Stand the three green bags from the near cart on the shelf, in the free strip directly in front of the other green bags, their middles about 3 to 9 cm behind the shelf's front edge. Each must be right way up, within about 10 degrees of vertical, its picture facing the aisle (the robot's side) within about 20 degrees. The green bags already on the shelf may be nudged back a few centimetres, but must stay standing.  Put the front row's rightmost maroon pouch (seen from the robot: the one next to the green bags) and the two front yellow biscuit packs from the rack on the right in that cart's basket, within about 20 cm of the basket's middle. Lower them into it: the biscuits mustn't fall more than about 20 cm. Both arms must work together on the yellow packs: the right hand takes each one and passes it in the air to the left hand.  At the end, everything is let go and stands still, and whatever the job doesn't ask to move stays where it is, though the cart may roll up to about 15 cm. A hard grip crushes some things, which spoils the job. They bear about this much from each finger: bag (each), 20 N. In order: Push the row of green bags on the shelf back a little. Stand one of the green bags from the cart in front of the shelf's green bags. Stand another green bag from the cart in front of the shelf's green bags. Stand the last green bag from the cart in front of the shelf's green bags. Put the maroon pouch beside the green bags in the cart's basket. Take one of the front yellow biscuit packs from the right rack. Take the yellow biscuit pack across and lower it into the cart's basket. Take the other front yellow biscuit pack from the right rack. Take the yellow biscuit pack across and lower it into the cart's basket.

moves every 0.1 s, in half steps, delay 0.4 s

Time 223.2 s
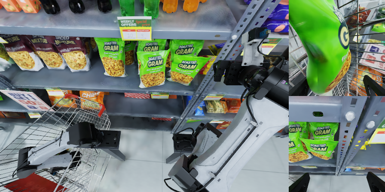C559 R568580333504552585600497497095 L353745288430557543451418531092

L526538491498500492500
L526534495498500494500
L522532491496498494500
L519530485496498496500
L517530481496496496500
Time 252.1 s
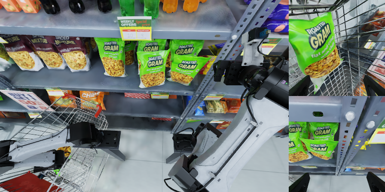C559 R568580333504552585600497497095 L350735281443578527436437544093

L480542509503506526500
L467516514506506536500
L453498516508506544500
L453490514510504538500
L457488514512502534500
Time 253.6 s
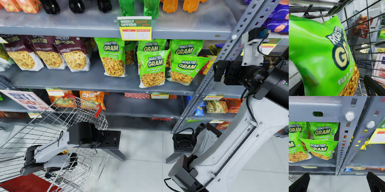C559 R568580333504552585600497497095 L341755281426560530454422542094

L436432511507502514500
L440440509505504516500
L444446506503506518500
L444448506503506520500
L444448506501508520500
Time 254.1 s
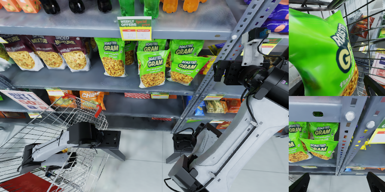C559 R568580333504552585600497497095 L342753283427562530450422538094

L444448506501508520500
L446450506501508520500
L452454504501506518500
L464464502499504516500
L482480497498502510500
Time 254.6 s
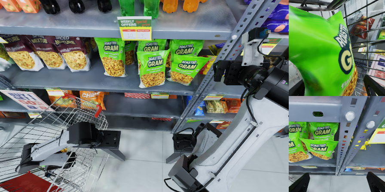C559 R568580333504552585600497497095 L341752284428562530449422536094

L494494494
L500500494
L500502494
L502504494
L502504494
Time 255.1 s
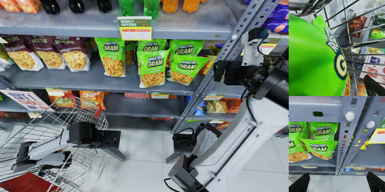C559 R568580333504552585600497497095 L334746285424556534457418537094

L502504494
L502504496
L502504496
L502504498
L502504498
L504504498
L504504498
L504504498
L504504498
L504504500
L506508498500498498495
L510512496502498498495
L512514495504498498493
L516518495506498498493
L524524497506498496493
L528526501508498494493
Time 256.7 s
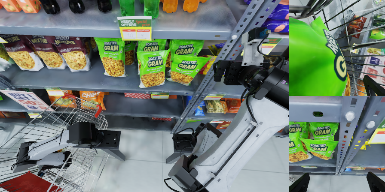C559 R568580333504552585600497497095 L334745285424555533457418538091

L528524507508500494493
L529522511508502494493
L527520511508502494493
L527518513508502494493
L525518513508502494493
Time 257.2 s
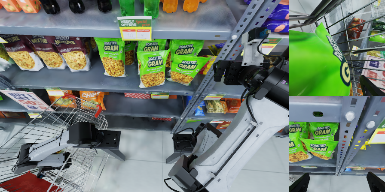C559 R568580333504552585600497497095 L333746282422554531458418537079

L525516513508502494493
L521514513508502494493
L517510513506502496493
L511506512506502496493
L508504510504502496493
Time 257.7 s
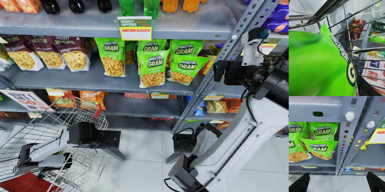C559 R568580333504552585600497497095 L333746282422554531457418537068

L506504508504502496493
L506504506502502498495
L504504504502500498507
hold
hold
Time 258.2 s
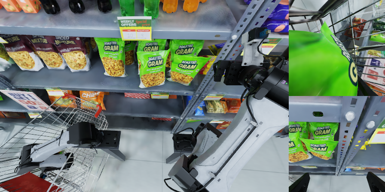C559 R568580333504552585600497497095 L335748282423555532456417536061

hold
hold
L508490500
L514480503
L516466503
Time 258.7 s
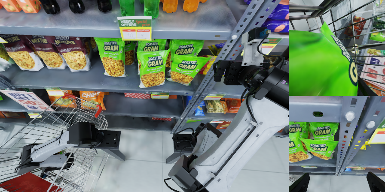C559 R568580333504552585600497497095 L336748283423555534456417535060

L506452502496500500500
L490428498496502502500
L476406495494504504500
L462388492492504508500
L458382492492506508500
L460414492492504510500
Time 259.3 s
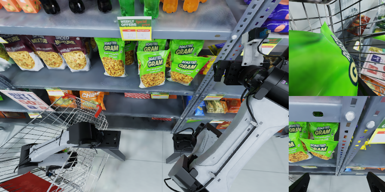C559 R568580333504552585600497497095 L345747286428559535449420531060

L466448492494504510500
L478478493496502506500
L482484495496502506500
L482484495496502506500
L482482493496502506500
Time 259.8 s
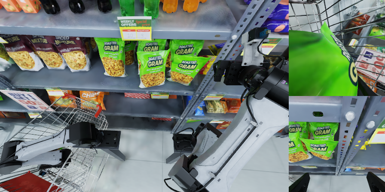C559 R568580333504552585600497497095 L345732287429561536448421532060

L482484495496502506500
L482484495496502506500
L484484495
L488488495
L494494496
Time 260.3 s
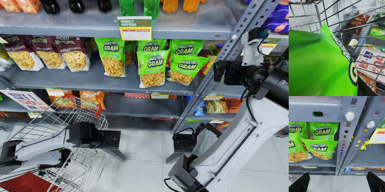C559 R568580333504552585600497497095 L344732287429561536449421533060

hold
hold
hold
L514464497500500498500
L526426493500502496500
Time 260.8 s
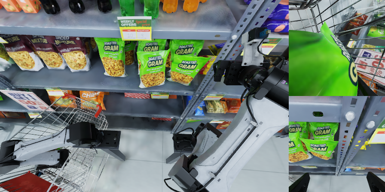C559 R568580333504552585600497497095 L342729286428560536451420535060

L536386496496510490500
L532366497491518486500
L540368510489526486500
L557378523491532484500
L584398540495536480500
L602414549501538476500
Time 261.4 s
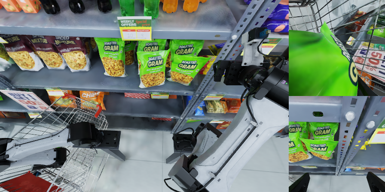C559 R568580333504552585600497497095 L347717286432563537448423537060

L607416559505540482500
L605414565507542488500
L603410571512544493500
L602408578514546499500
L596408582518548505500
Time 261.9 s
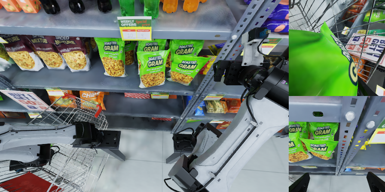C559 R568580333504552585600497497095 L354688289440568543455427552060

L592410588520550509500
L586418590523550511500
L582420588523548513500
L578426585525546515500
L576428581525546517500
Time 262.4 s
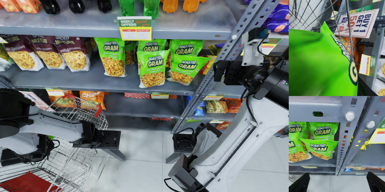C559 R568580333504552585600497497095 L367665299448563558476424561060

L574434577525544517500
L573438575523544517500
L575444573523544519500
L577448569521544519500
L577454565521544519500
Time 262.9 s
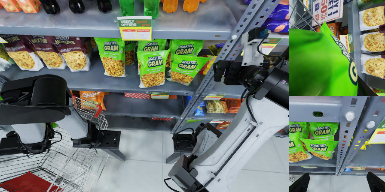C559 R568580333504552585600497497095 L378647313456549576509419558060

L577456561521544521500
L577462557521544521500
L579464555519544521500
L576466551519546523500
L576468547517546523500
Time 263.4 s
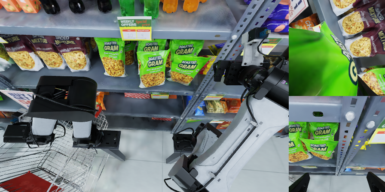C559 R568580333504552585600497497095 L389636326470535589540420545060

L574472543517544525500
L576474539517544525500
L576474537517544525500
L572474533517542527500
L571474531519542529500
